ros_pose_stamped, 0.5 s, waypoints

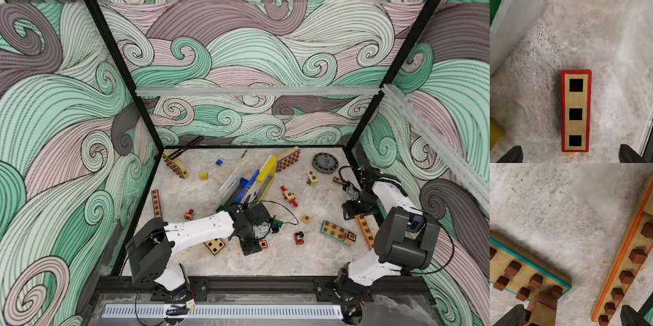R 255 -405 88, -6 -3 -100, 21 -98 2, 75. L 153 29 80, 6 -24 -97, -98 -20 -1, 74. Camera -116 52 876, 65 1 -76, 0 -100 -1
right_pose: {position: {x: 0.2550, y: -0.4046, z: 0.0881}, orientation: {x: 0.994, y: 0.107, z: -0.029, w: 0.013}}
right_gripper: {position: 0.0746}
left_pose: {position: {x: 0.1529, y: 0.0291, z: 0.0802}, orientation: {x: 0.768, y: -0.628, z: 0.100, w: 0.074}}
left_gripper: {position: 0.0741}

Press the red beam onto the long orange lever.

right_pose: {position: {x: 0.2209, y: -0.4601, z: 0.0890}, orientation: {x: 0.994, y: 0.039, z: -0.106, w: 0.009}}
right_gripper: {position: 0.0752}
left_pose: {position: {x: 0.1504, y: 0.0301, z: 0.0751}, orientation: {x: 0.766, y: -0.631, z: 0.095, w: 0.081}}
left_gripper: {position: 0.0752}
